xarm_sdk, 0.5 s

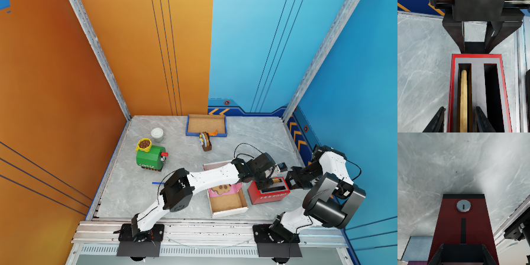R 190 -387 111, -5 36 -93, -99 -14 0, 36. L 197 -281 154, 12 -71 -70, -99 -16 -1, 34. Camera -123 40 882, 64 1 -77, 1 -100 0
right.set_servo_cartesian([190.1, -386.7, 111.4, 179.9, 21.5, -81.8])
right.set_gripper_position(328)
left.set_servo_cartesian([197.2, -281.2, 153.5, -179.1, -45.9, -81.3])
left.set_gripper_position(309)

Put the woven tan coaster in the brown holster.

right.set_servo_cartesian([190.2, -386.7, 111.4, 179.9, 21.4, -81.8])
right.set_gripper_position(0)
left.set_servo_cartesian([196.3, -280.6, 152.1, -179.3, -46.0, -81.9])
left.set_gripper_position(0)
